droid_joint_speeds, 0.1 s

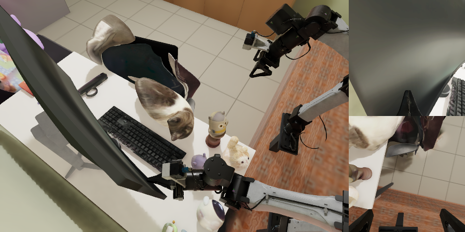R joints -12 78 96 -84 -6 -12, 273 -272 297, 43 1 -90, 2 -100 -1, 95. L joints -3 86 51 31 -25 -3, 468 271 283, 93 36 -5, 36 -93 1, 0. Camera 354 380 852, 20 -49 -85, -93 -37 0

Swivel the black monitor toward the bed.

[0.00, 0.00, 0.00, 0.00, 0.00, 0.00, 0.00, 0.24, -0.03, 0.07, -0.04, -0.17, 0.00, 1.00]
